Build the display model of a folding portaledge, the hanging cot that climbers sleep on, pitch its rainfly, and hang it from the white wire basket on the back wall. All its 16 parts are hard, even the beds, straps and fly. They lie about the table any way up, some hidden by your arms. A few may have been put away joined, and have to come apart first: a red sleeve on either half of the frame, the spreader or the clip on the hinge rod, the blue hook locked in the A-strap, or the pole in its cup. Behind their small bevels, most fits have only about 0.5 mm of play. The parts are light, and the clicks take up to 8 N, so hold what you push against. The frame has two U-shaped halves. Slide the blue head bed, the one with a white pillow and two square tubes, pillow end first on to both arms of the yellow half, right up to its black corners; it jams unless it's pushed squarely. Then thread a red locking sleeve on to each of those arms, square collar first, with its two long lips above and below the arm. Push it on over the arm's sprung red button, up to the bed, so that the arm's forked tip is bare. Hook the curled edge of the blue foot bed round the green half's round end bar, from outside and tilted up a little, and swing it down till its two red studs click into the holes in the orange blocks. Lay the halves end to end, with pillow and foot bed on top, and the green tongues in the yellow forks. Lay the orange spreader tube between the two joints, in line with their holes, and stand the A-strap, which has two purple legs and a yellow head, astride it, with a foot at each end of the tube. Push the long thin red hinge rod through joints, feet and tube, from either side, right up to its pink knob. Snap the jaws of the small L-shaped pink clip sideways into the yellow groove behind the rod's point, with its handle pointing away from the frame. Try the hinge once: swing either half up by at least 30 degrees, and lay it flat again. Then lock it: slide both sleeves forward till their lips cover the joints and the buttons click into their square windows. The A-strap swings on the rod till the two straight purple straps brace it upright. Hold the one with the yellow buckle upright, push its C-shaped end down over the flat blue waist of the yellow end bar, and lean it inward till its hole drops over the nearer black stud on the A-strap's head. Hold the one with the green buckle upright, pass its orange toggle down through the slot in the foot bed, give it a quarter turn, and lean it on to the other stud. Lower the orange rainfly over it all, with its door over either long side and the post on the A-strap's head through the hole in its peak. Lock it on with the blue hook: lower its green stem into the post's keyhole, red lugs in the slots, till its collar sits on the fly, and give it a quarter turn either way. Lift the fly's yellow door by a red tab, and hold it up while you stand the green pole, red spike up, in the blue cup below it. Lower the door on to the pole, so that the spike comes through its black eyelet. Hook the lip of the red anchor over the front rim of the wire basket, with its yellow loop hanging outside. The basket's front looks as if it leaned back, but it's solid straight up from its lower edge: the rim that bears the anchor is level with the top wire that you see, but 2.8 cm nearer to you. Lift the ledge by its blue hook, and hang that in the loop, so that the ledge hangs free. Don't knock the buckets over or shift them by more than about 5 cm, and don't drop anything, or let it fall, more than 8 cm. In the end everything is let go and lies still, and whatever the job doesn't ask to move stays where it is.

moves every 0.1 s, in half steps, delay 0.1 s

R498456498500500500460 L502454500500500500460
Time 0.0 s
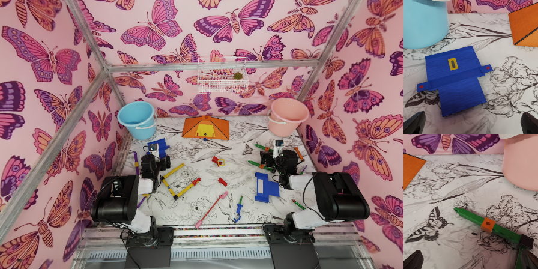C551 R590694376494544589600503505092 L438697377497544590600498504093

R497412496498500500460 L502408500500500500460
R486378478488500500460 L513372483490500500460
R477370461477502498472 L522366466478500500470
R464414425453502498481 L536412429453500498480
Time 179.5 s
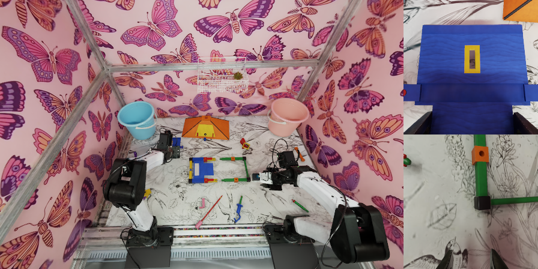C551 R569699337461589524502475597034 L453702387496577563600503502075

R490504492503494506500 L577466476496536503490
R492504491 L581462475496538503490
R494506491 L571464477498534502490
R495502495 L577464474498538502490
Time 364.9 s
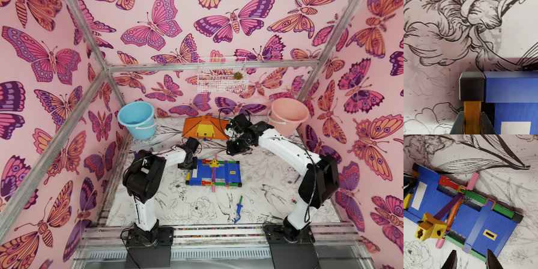C551 R532674365467592522589523540026 L480715368502596528600499497014

R490452502542446529500
R489452498542446529500
R491452496541446527500
R491452494541444527500
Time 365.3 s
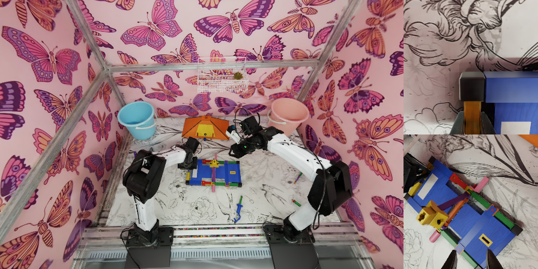C551 R534674364453585522576525560026 L480715368502596528600499497014

R490452492544444529500
R492454489542444529500
R493456485542444529500
R493456485544444529500
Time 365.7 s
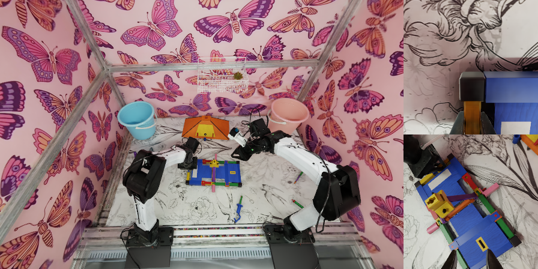C551 R536673362441578519557524578026 L480715368502596528600499497014

R495460483543444527500
R495468481541444527500
R495474481541444527500
R496498478541444527500
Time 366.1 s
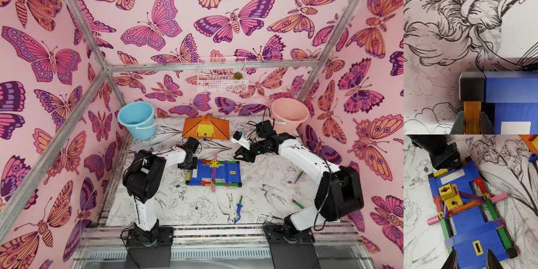C551 R538673359430570513536518591026 L480715368502596528600499497014

R498520476539444527500
R495546481532456523500
R492560489526466520500
R487556496523476516500
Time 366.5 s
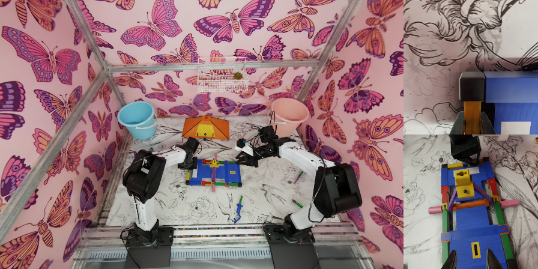C551 R540681356423564504515511598026 L480715368502596528600499497014

R487530506521484517500
R490520510521490515500
R490516512519492513500
R491518508514494512500
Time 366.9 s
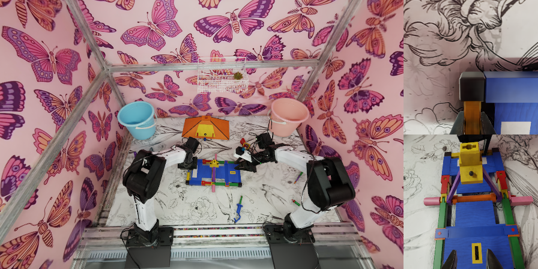C551 R539691355421562502508507599026 L480715368502596528600499497014

R491518506510494510500
R491510506510496510500
R491504506510496510500
R493500505510496510500
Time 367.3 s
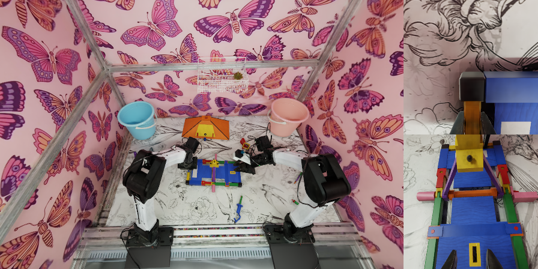C551 R539696355421562502507506600026 L480715368502596528600499497014

R492500503508496511500
R492502503508496511500
R492504501508496511500
R494498501508496509500
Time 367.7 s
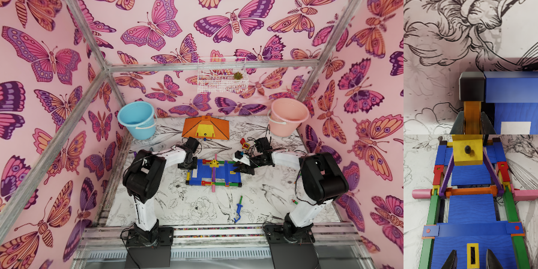C551 R539699355421561503507505600026 L480715368502596528600499497014

R494490501508496509500
R492484503508496509500
R494484501506496509500
R494484501506496509500
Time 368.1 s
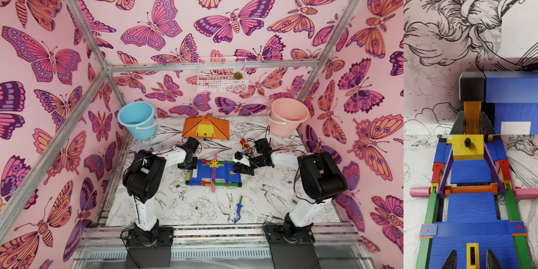C551 R539700355421561503507504600026 L480715368502596528600499497014

R494484501506496509500
R494486501506498509500
R496488501503498506500
R498492498
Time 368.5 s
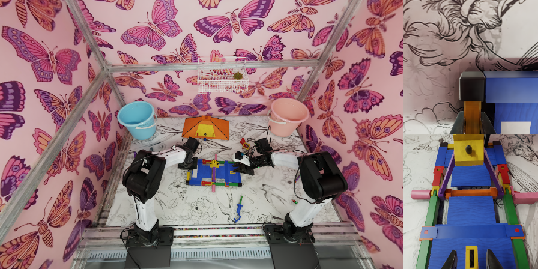C551 R538699356419559503506503600026 L480715368502596528600499497014

R498492500
R500494500
R500496502
R500496502
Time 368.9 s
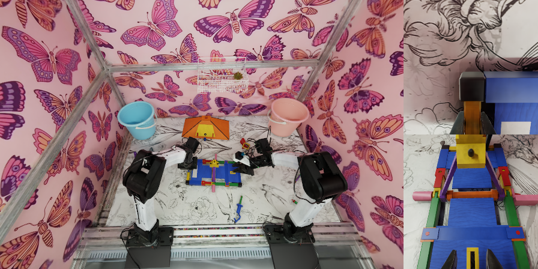C551 R538699355418558503505503600026 L480715368502596528600499497014

R500496502
R500496502
R500496502
R500496502
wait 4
L502484500502500514490
L506470497503500528490
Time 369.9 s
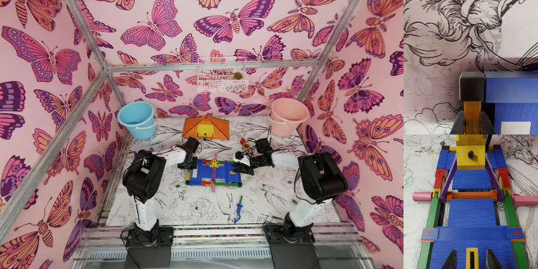C551 R538699355418558503505502600026 L480715368502596528600499497014

L508454501505500540490
L506442501507498550490
L503442495505498552490
L497440492504496554490
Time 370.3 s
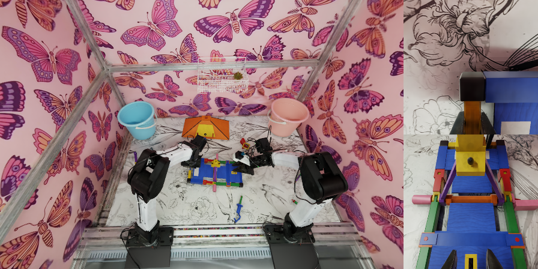C551 R538698356418557503505502600026 L483710369487595530599515495014

L496440491504494556490
L496438489504494558490
L498438486506494558490
L497438484507494560490
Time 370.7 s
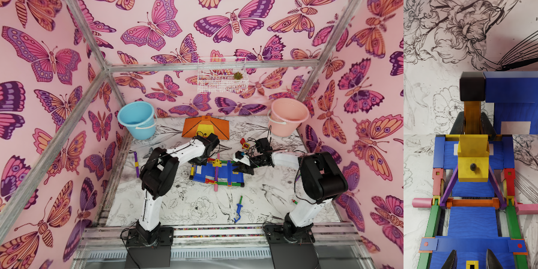C551 R538698356418557503505502600026 L486703369466589531593537495014

L489454486504494546490
L481468487504496532490
L473480487502496522490
L478484490501498518490
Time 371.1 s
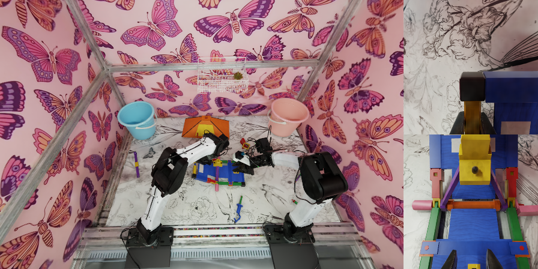C551 R538698356418557503505502600026 L488698369453583531587550498014

L478486492501500518490
L481486493501502518490
L481486495501502516490
L486490499500504514490
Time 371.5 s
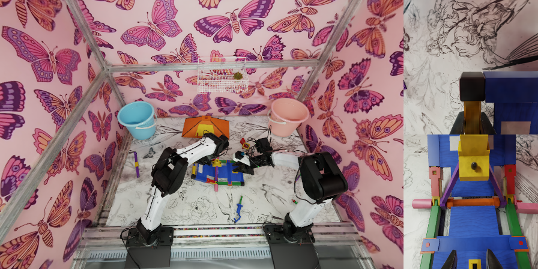C551 R538698356418557503505502600026 L487697368450581531585552499014

L490494500502502510490
L494496501501502506490
hold
hold
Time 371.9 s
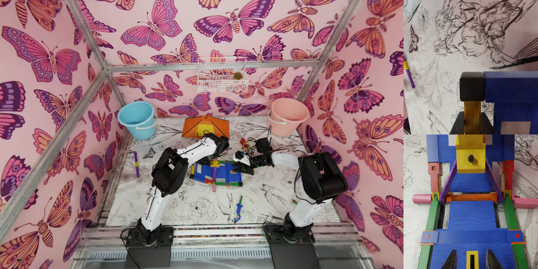C551 R538698356418557503505502600026 L486696368447579532583556499014

hold
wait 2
L491518504500500486490
L481536505499500472490
L480552504498502456490
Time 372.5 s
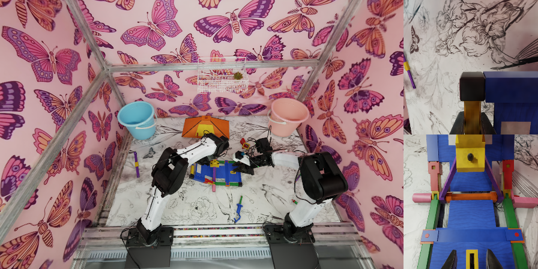C551 R538698356418558503505502600026 L485697368448579532583555499014

L483560507496502446490
L492562512496504444490
L500562512496506444490
L508548511496506456490
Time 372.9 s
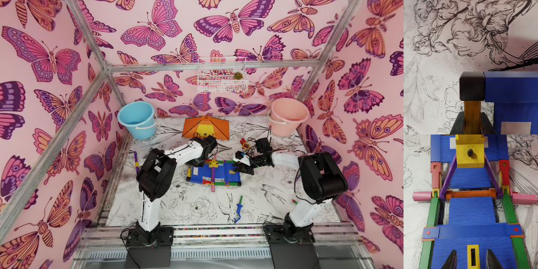C551 R538698356418558503505502600026 L480704367466589531593536500014

L512544510497506460490
L514540508498504464490
L513540504497504462490
L515536503498504466490
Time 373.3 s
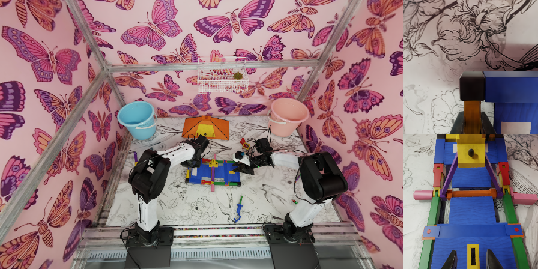C551 R538698356418558503505502600026 L479709368480593530598521499014

L517528503499504472490
L517526503499504472490
L516526501499502472490
L516528499499502470490
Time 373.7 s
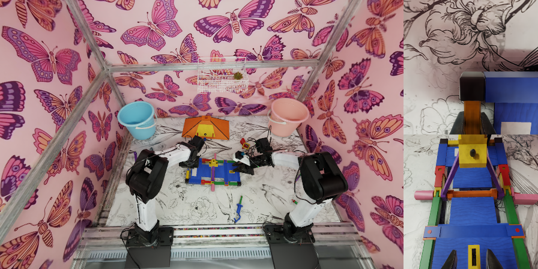C551 R538698356418558503505502600026 L479712369489595530599512498014

L516524499499502472490
L516518499500504478490
L514512500499504482490
L514506500500504486490
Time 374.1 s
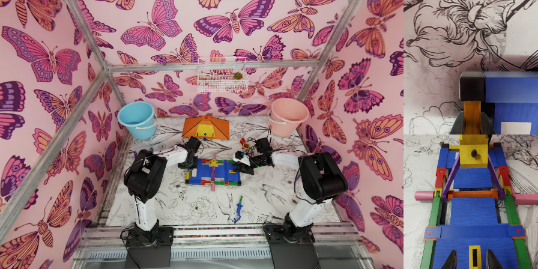C551 R538698356418558503505502600026 L479714369496595530600504498014

L514506498500504488490
L514504498500502488490
L514504498500502488490
L512502498498502488490
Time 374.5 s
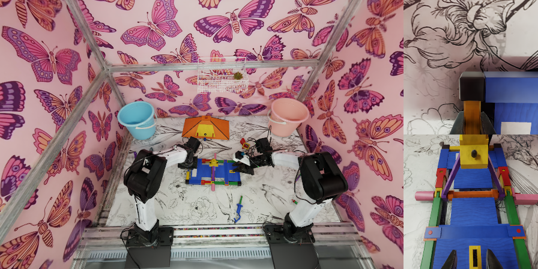C551 R538698356418558503505502600026 L479715369498595530600503498014

L512502498498502490490
L514502498498504490490
L512500498498504490490
L512500498499502492490
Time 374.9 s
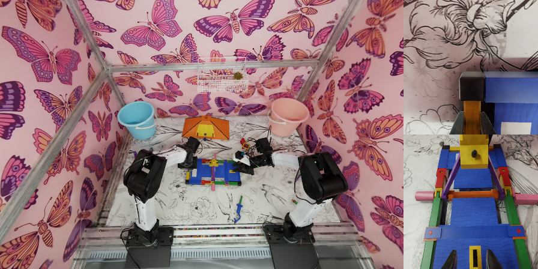C551 R538698356418558503505502600026 L479715369499596530600502498014

L512500498499502494490
L510498498499502494490
R474516503500500502540 L504494501502500498514
R450532505500498502540 L499490504502500502506
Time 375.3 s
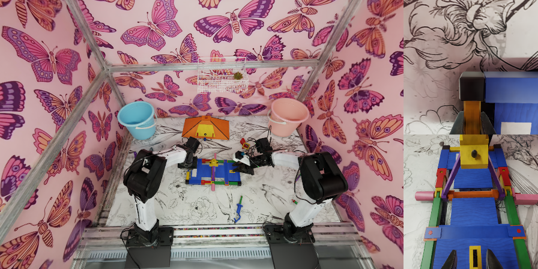C551 R538698356418558503506502600036 L479715369499596530600502498014

R434546508498498500540 L493486507505498505500
R447546501496498501524 L498484511507498503500
R472534503496502499515 L498484511507498503500
R491516508 L498484511507498503500
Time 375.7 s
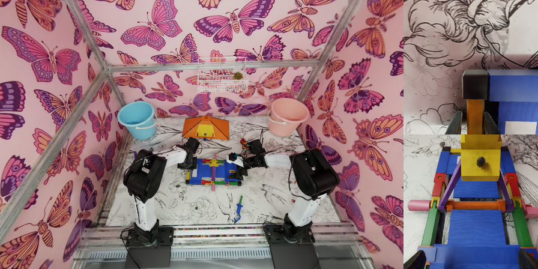C551 R530702356418557501503501600088 L479716368499596529600502498020

R494514503 L498484511507498503500
R498516500 L503468504507498503500
R498516498 L506452497
R500516498 L511428492504506499500
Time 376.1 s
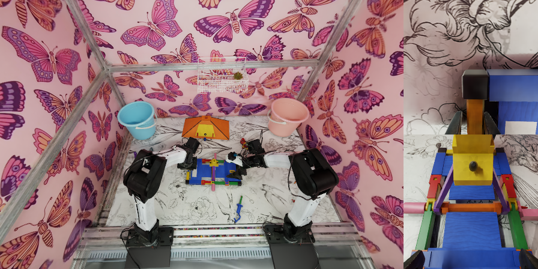C551 R530702357418557503504500600089 L478715368497596528600503498020

R499514496 L517406491508512497500
R499510494 L525416506509526492500
R499506494 L529438517510538490500
R501504494 L536464522508548488500
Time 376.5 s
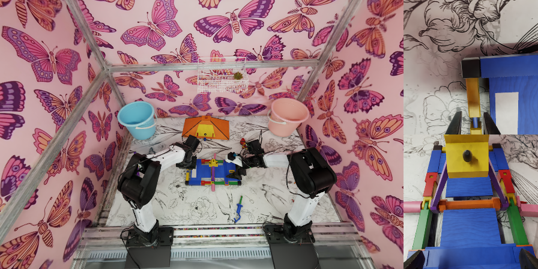C551 R530704358418557503505501600089 L478707365498596528600504492020

R499504494 L541476523506554487500
R499502496 L546476528507556484500
L544476533509558482500
L547478536511558482500
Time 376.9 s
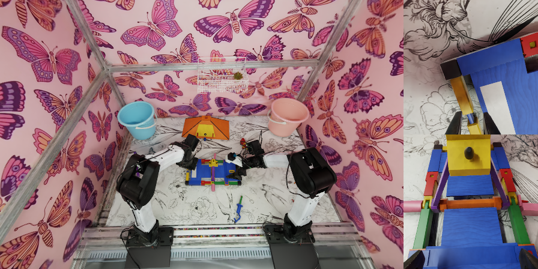C551 R530704357418557503505502600089 L481707364506596525594502467020

L549480538511560482500
L551482538509560482500
L552480540511560482500
L549478538511560482500
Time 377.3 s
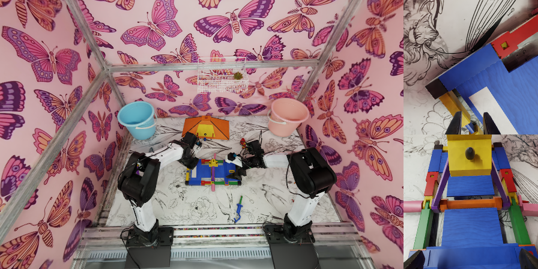C551 R530704357418557503505502600089 L485707366517596522582499443020

L549480534509560482500
L548480530509560482500
L546482528507560482500
L545482522507560482500
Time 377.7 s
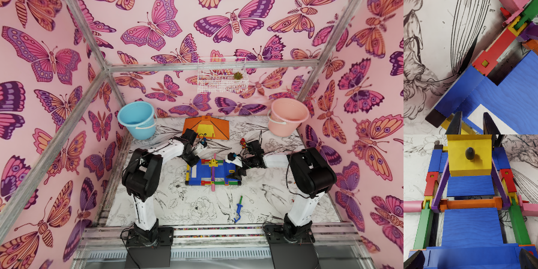C551 R530704357418557503505502600089 L489707369526595518564497423020

L545482522505560483500
L544482521505560483500
L542482519505560483500
L535482514503544483500
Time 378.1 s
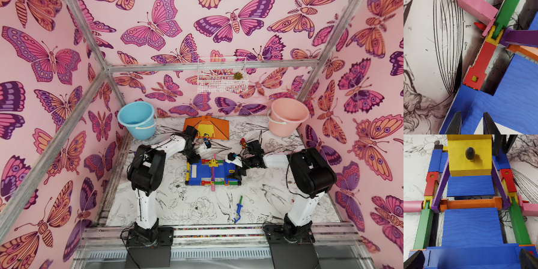C551 R530704357418557503505502600089 L492707371533594510540496409020

L532482510503540483500
L532482510503540483500
L533482512503538483500
L533484514501540484500
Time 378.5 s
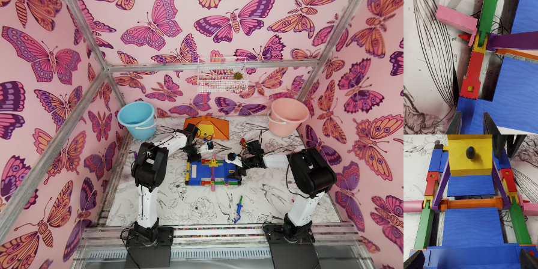C551 R530704357418558503505502600089 L495707371537593503521495402020

L532484510501542484500
L530484509501538486500
L525484504500526486500
L520484500498516486500
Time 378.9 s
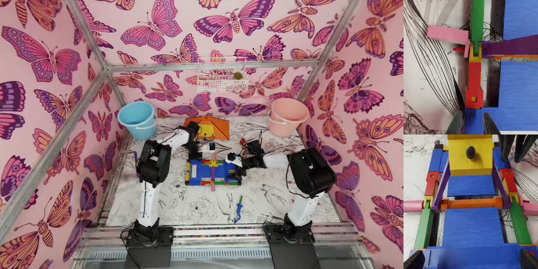C551 R530704357418558503505502600089 L496707372539592497503495400020

L519484503498508486500
L519484505500504488500
L518484507500502488500
L518484509500502488500
